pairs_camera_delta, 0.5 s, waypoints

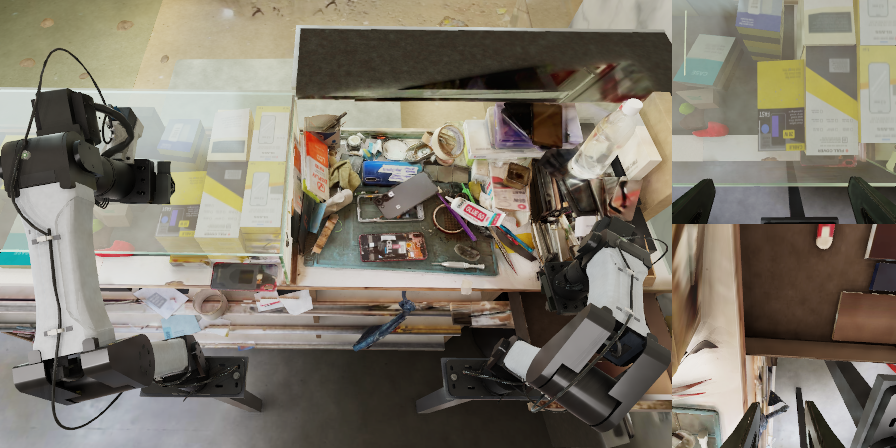R 448 159 851, 5 46 89, 5 89 -46, 32. L -331 -64 700, 0 2 100, 100 0 0, 92. Camera 887, 1 -47 -88

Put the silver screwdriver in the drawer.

R: position x=-152 y=-87 z=+31 rotation rx=-1.2 ry=+0.4 rz=+7.9 grip=+1 | L: position x=+0 y=+0 z=+0 rotation rx=+0.0 ry=+0.0 rz=+0.0
